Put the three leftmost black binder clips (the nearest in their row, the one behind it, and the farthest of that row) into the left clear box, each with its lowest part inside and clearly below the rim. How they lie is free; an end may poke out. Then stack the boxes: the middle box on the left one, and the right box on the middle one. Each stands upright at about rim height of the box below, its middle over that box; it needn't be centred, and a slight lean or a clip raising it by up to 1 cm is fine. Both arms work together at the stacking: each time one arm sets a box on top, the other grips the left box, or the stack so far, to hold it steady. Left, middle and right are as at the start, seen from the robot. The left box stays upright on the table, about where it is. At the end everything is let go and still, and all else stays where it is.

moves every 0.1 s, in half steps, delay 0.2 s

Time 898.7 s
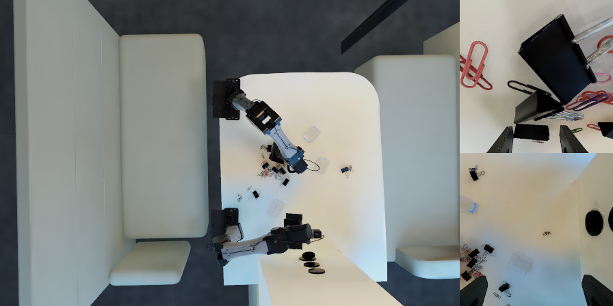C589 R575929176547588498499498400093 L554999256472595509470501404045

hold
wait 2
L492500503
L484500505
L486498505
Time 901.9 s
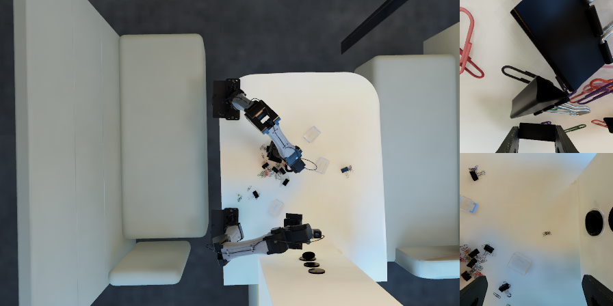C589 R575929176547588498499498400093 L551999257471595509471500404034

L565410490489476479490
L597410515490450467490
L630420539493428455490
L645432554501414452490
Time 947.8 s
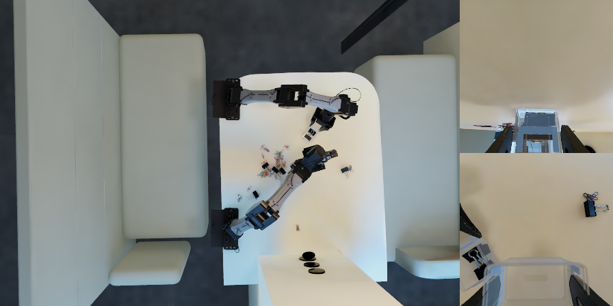C589 R606976253553581524539501408068 L606998283471583453586501449047

R441516574498408500500
R441570548491428507500
R452570529491454507500
R463550518496470506500
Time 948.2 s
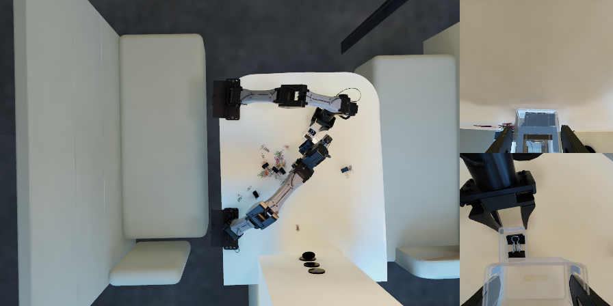C589 R601972264539580545576499435068 L606998283471583453586501449047

R469526512500480504500
R475514510502484502500
R475516508500488504500
R475514508500490504500
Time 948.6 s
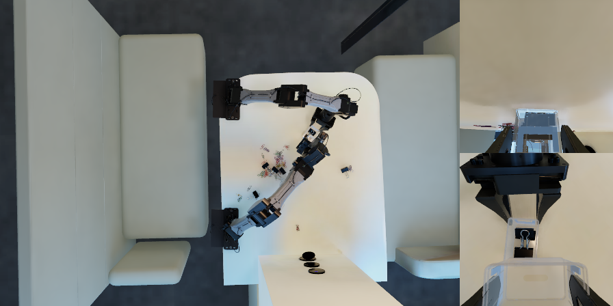C589 R599978266533582546583498444068 L606998283471583453586501449047

R480510507500492504500
R486506505500494502500
R494500502
hold
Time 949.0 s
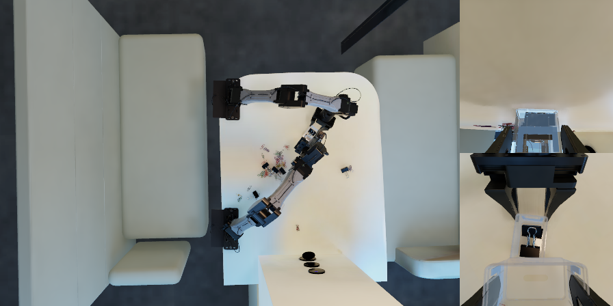C589 R597980267530583547585499448068 L606998283471583453586501449047

R500496500
R502494500
R502496500
R502496500
R502496500
R500496500
R502496500
R500496500
R500496500
R514478525504500496500
R529460550509500493500
R540466569509500493500
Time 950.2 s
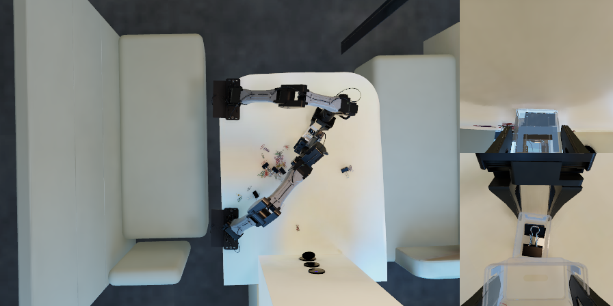C589 R596980267528583548586500449068 L606998283471583453586501449047

R537490571
R518544537496504506500
R503580508489504509500
R502572496491506509500
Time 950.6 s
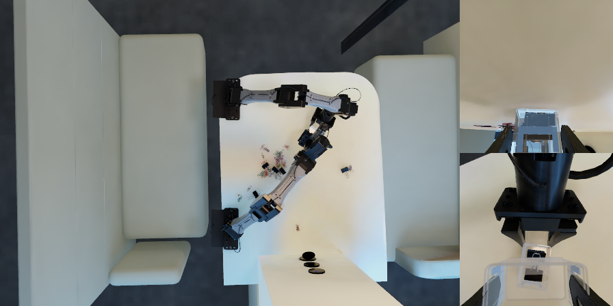C589 R600974276531579553587498451068 L606998283471583453586501449047

R502556494494506506500
R502544494494506506500
R503538492494506506500
R502534494496506506500
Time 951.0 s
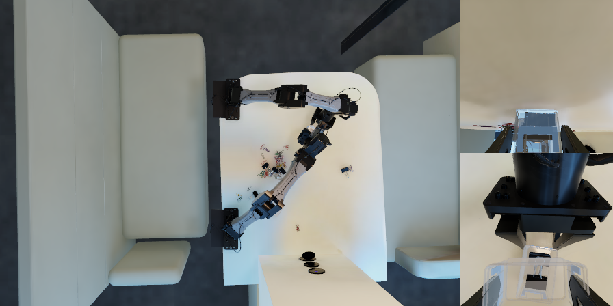C589 R600981278529581551587499451068 L606998283471583453586501449047

R502534494496506506500
R502534494494504506500
R502532494494504504500
R502528494496504504500
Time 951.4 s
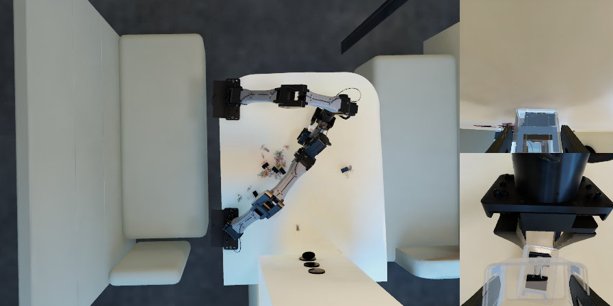C589 R600981278529581551587500451068 L606998283471583453586501449047

R502516496
R502506496
hold
hold
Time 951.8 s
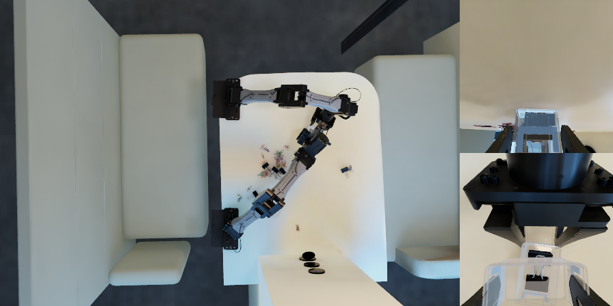C589 R600985277528583549587501450068 L606998283471583453586501449047

R502502498500500500524
R502502498500500500524
R502502498500500500513
hold
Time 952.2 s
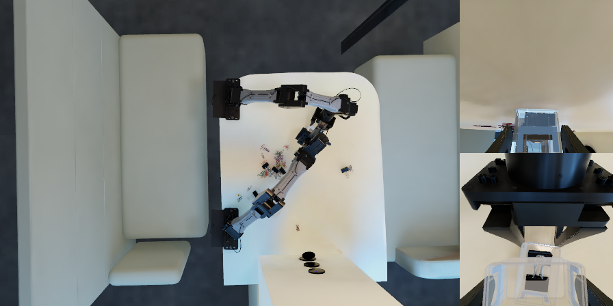C589 R600985277528583549587501450079 L606998283471583453586501449047

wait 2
R495458490502500496500
R491414481507500492500
R480380463509500493500
R475340448511500491500
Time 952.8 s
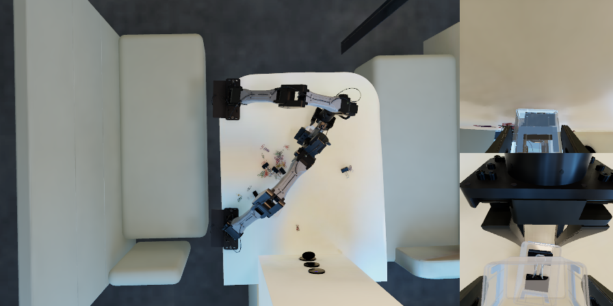C589 R599986277527583548587501450091 L606998283471583453586501449047

R480340410513500487500
R488366375511500487500
R476426352507498490500
R458470353505494492500
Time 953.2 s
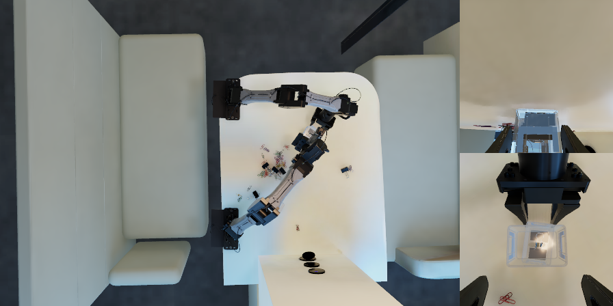C589 R595972266528583548586501448091 L606998283471583453586501449047

R433498363504490494495
R420504370504490496495
R422500373506490494494
R424498375507490492500
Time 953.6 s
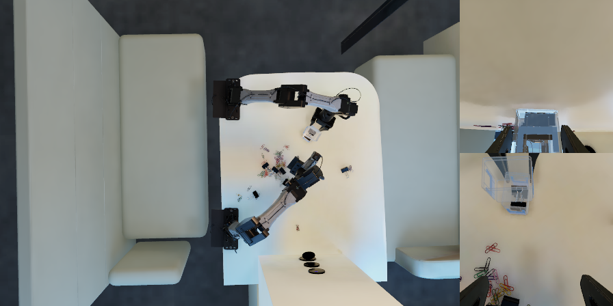C589 R588972240530584546584500446088 L606998283471583453586501449047

R426500375507490492494
R426504377507488492500
R426506379507488492495
R422510379507486492500
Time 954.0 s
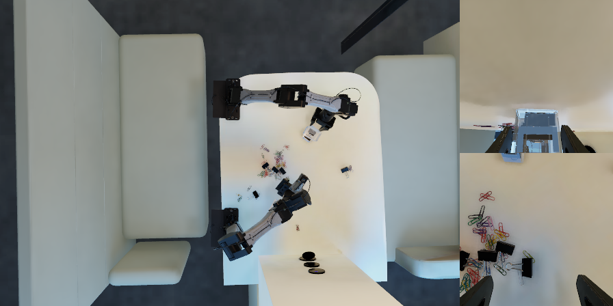C589 R576977216530584545583501445081 L606998283471583453586501449047

R424508385507484490495
R427506393507482488500
R443502424507480488500
R459500451507476488500
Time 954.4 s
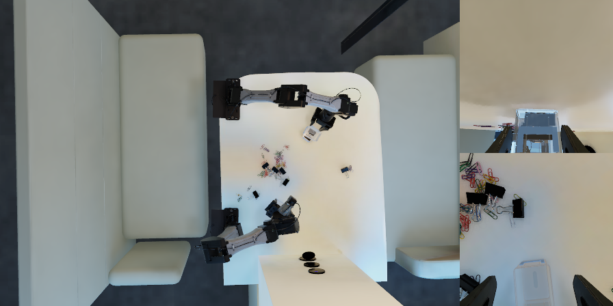C589 R563982192529585544581503441074 L606998283471583453586501449047

R479494485507476488500
R490488503505480488500
R493486512507484490500
R493488510507490492500
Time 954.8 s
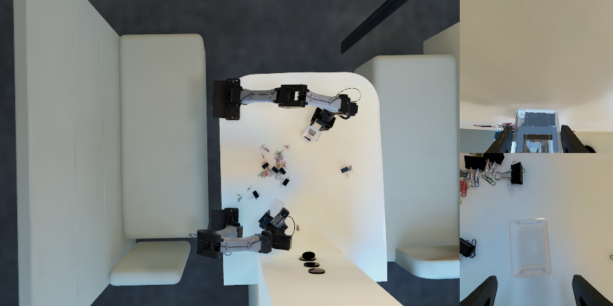C589 R557985181528585545583503444074 L606998283471583453586501449047

R493488510506492494500
R493488508504494494500
R496488506504496494500
R500492504
